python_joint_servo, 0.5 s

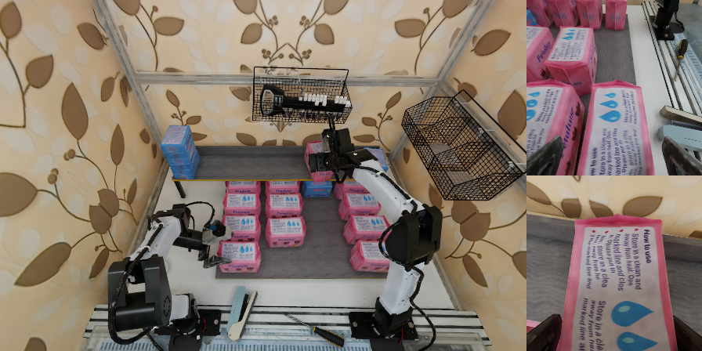R joints 19 111 105 -40 6 6, 510 -150 219, 68 13 -72, 18 -98 0, 92. L joints 8 78 46 -69 60 102, 192 185 139, 2 -87 -50, -100 -3 1, 92. Camera -123 69 882, 64 1 -77, 1 -100 0
right.servo_j([0.330, 1.932, 1.825, -0.691, 0.107, 0.104])
right.gripper.move(0.092)
left.servo_j([0.143, 1.362, 0.799, -1.201, 1.049, 1.789])
left.gripper.move(0.092)

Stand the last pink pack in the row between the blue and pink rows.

right.servo_j([0.326, 1.936, 1.827, -0.680, 0.111, 0.106])
left.gripper.move(0.093)
